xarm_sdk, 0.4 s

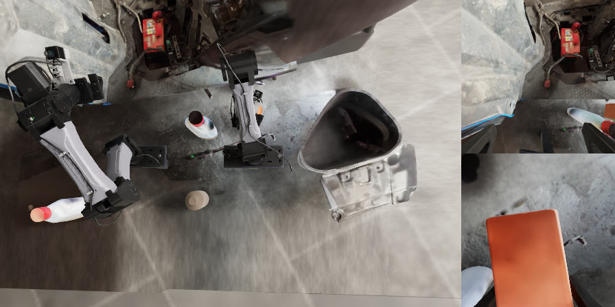R 179 -197 173, 28 -11 -95, -39 -92 -1, 57. L 177 269 600, 62 8 -78, 13 -99 0, 92. Camera -122 -204 1362, 13 7 -99, 1 -100 -7
right.set_servo_cartesian([179.0, -197.1, 173.4, -179.2, -17.5, -23.4])
right.set_gripper_position(526)
left.set_servo_cartesian([177.4, 268.6, 600.2, 179.8, -38.9, 7.5])
left.set_gripper_position(850)

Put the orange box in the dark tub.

right.set_servo_cartesian([141.2, -201.1, 216.1, -185.3, -19.5, -53.1])
right.set_gripper_position(142)
left.set_servo_cartesian([80.2, 302.1, 559.7, 194.4, -18.3, -1.6])
